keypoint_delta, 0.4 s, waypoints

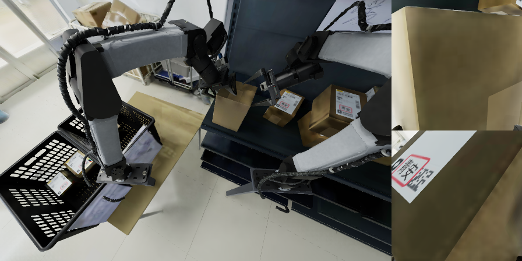R 193 361 353, -83 56 2, 39 59 -71, 87. L 101 370 362, 59 80 -11, 72 -58 -37, 84. Camera 552, -3 88 48, 100 3 0

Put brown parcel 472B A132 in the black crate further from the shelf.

R481473505497484496488490510 L499476494507484496527491497
